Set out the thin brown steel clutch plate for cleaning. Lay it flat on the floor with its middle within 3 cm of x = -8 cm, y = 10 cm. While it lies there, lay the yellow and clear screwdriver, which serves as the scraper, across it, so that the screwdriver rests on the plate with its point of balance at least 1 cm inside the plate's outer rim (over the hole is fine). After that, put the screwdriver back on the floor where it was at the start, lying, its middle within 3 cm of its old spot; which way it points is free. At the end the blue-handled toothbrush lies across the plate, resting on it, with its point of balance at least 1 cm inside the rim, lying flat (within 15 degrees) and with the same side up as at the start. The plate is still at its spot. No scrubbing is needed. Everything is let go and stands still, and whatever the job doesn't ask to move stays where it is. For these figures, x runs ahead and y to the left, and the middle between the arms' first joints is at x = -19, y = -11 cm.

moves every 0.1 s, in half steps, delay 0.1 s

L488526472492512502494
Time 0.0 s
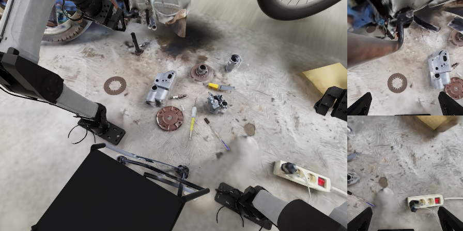C565 R604603301522589539589499454095 L447605383522590539589498454094

L477550445487522504494
L464584420479536511488
L462596407478548513491
L461612419481558521486
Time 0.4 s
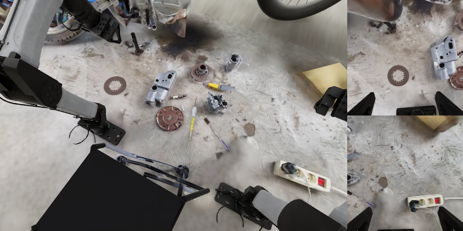C565 R604603301522589539589499454095 L442615376520594529585498447083

L460622433482562527490
L470628450485564528486
L476626465489564528491
L482630478489562528487
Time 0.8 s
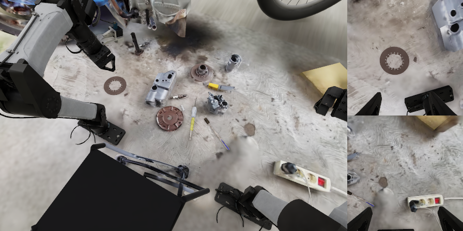C565 R604603301522589539589499454095 L435640363512599507565497424063

L485634487487560529491
L491612500492550524491
L493592508496540520500
L496548513504526512500
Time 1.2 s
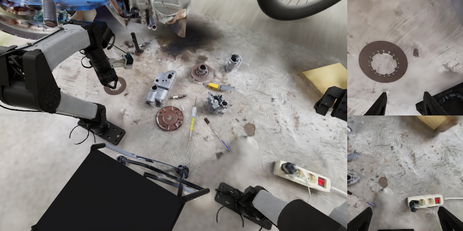C565 R604603301522589539589499454095 L434658359501600496546496411051

L497520513505516506500
L499504507504508503500
hold
L501500493
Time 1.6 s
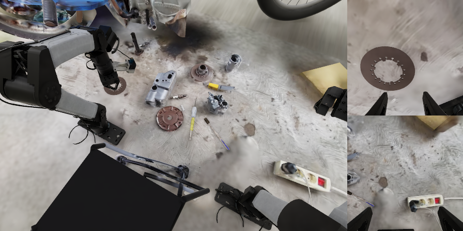C565 R604603301522589539589499454095 L433662362498600500539501408050

L499500489496504500500
L499500489494504501500
L499502489494504501500
L499500489
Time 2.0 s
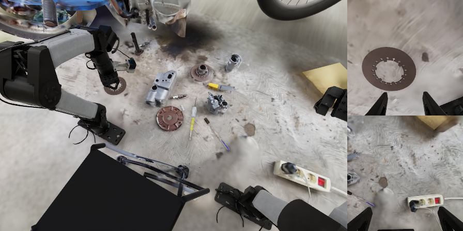C565 R604603301522589539589499454095 L433662363498600501538502408050

L499500489
L499500489
L499500489
L499500489
L510520484495498494500
L519540479494496487500
L519560479494496487500
L519564488495496489500
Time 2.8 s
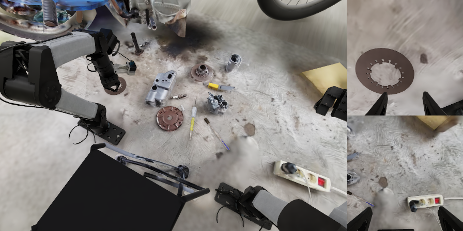C565 R604603301522589539589499454095 L434667360499600498538499408050

L518548500500496491500
L516532505503496492500
L514520506503498492500
L513516503501498493500
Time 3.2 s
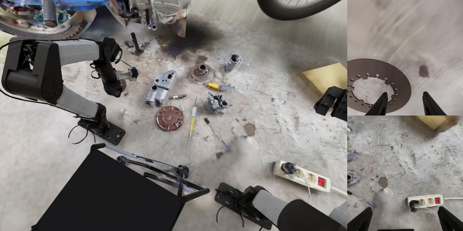C565 R604603301522589539589499454095 L434674360500600498539498408050

L512516496497498495500
L510514493497498495500
L508514489496498496460
L508514489496498496460
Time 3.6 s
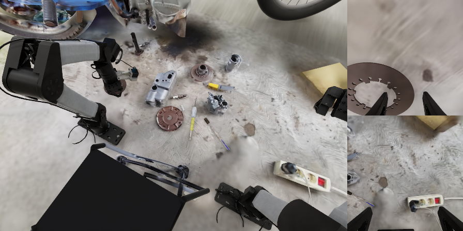C565 R604603301522589539589499454095 L434675361500600500539500408041

L508512485493498495469
L507512483491498496477
L507512483491498496477
L507512483491498496477
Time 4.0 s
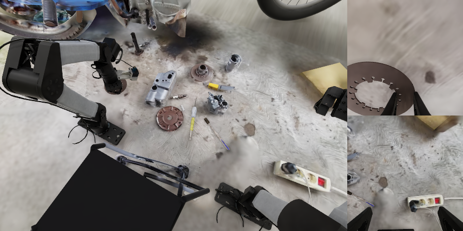C565 R604603301522589539589499454095 L435675362501600501539500408024

L508476485496498496490
L509438487497498495490
L524420468497498495490
L537412453499498494490
L531444446493496495490
L512472453487492497490
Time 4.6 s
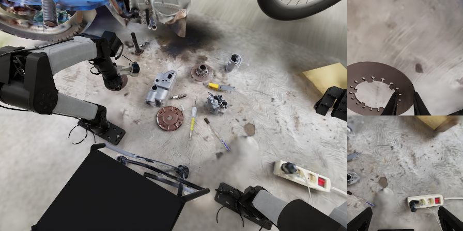C565 R604603301522589539589499454095 L438665360502600505536504407024

L502488472487490497490
L504488485492492497490
L505488493496494496490
L506488495496496497490
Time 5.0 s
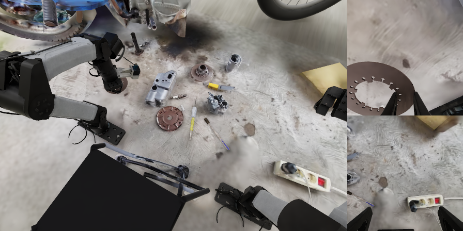C565 R604603301522589539589499454095 L439664356501600501538500407024

L507488496
L507488496
L505488497498496496490
L505488497498496496490
L505490497
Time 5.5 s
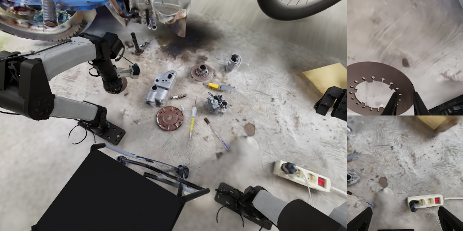C565 R604603301522589539589499454095 L439663355501600500538500408024

L505492497
L505492497
L505494497
L504494498
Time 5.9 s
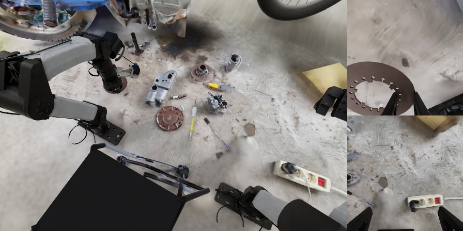C565 R604603301522589539589499454095 L439663355502600500539499408024

L504494498
L504494500
L504494500
L504494500
L504496500
L504496500
L504496500
L504496498
L508506471498500505490
L512516443497500513490
L528516417497500513490
L532514403499494512490
L537508408500488509490
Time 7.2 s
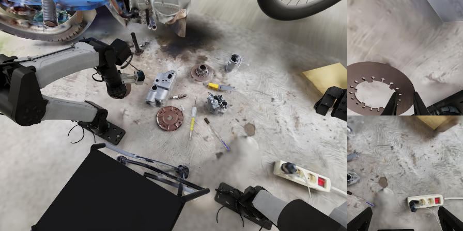C565 R604603301522589539589499454095 L444664347500600500533500406024

L538508414501482506490
L540512419501478506490
L545516424501478506490
L546526426503476505490
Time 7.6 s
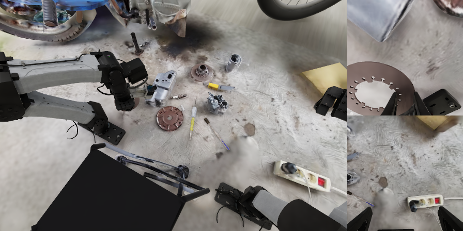C565 R604603301522589539589499454095 L454664333499600500529500404024

L547536429504476503490
L538546450506476499490
L525552470505478497490
L512546492505480497490
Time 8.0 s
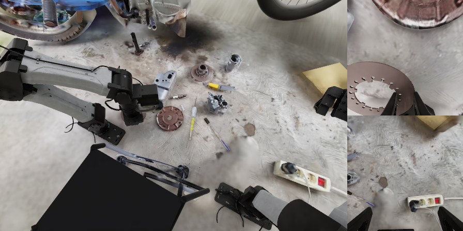C565 R604603301522589539589499454095 L461669321496600500531501405024

L507534501505486497490
L504524504505492497490
L501520506504496498490
L496516506504498500519
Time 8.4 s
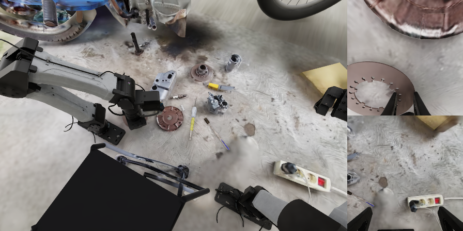C565 R604603301522589539589499454095 L463673320498600500538501408024

L494514505504498503519
L491512504504498503517
L489512505
L489510505
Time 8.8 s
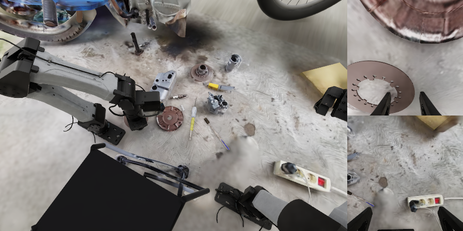C565 R604603301522589539589499454095 L463674320498600500539501408042

L489510505
L494482505504496500500
L501454506504492496500
L525422510510472493500
L547404514513452489500
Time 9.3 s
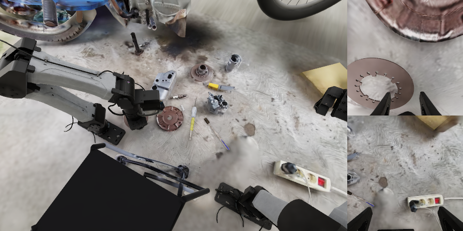C565 R604603301522589539589499454095 L464670320501600501541500409042

L589422521516432487500
L619450528520420486500
L639480531522416487500
L649492535527416482500
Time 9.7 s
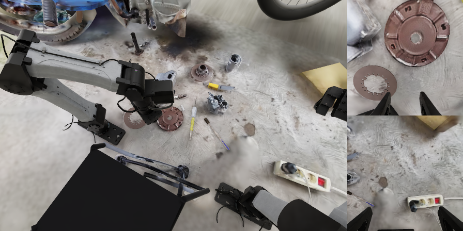C565 R604603301522589539589499454095 L481657321507600507565501424042

L647494538530418483500
L639494540531420487500
L628500541532424488500
L617508542532428493500
